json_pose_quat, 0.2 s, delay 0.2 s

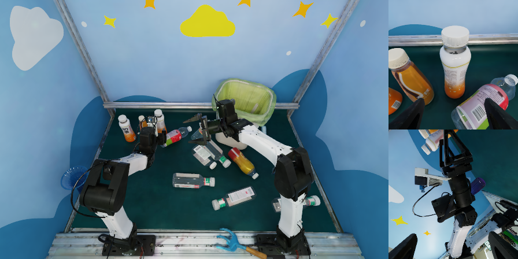R 382 74 251, -4 96 -27, -61 -24 -76, 84. L 486 243 138, 93 -2 -36, -2 -100 0, 72. Camera -107 61 862, 64 -1 -77, -1 -100 1
{"right": {"position": [0.382, 0.074, 0.251], "rotation": [0.568, -0.757, 0.245, 0.209], "gripper": 0.084}, "left": {"position": [0.486, 0.243, 0.138], "rotation": [0.004, 0.826, -0.009, 0.564], "gripper": 0.072}}

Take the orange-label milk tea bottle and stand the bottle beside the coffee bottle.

{"done": true}
